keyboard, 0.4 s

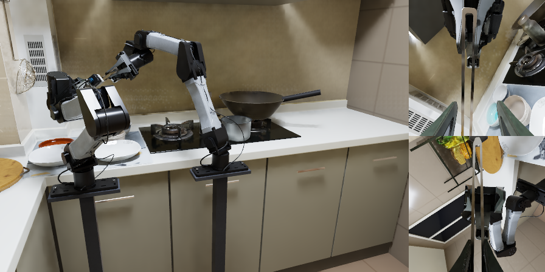R -348 135 1125, -65 33 -69, 55 83 -12, 17. L -408 190 1111, 35 -10 93, 60 78 -15, 55. Camera 467, 0 32 95, 100 0 0

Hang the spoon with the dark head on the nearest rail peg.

R> x17 L> d4 w9 e1
